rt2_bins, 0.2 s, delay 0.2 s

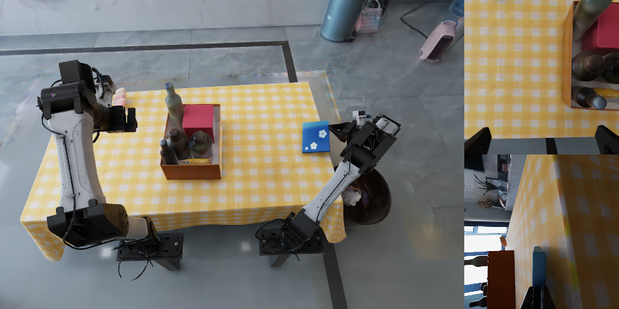R 435 -461 44, 64 70 -31, -10 -32 -94, 8. L 272 276 309, 45 1 -89, 2 -100 0, 95. Camera -198 -39 893, 52 -1 -85, -4 -100 -1

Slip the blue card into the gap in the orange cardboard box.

0 128 128 128 128 128 128 255 128 128 128 128 128 128 0
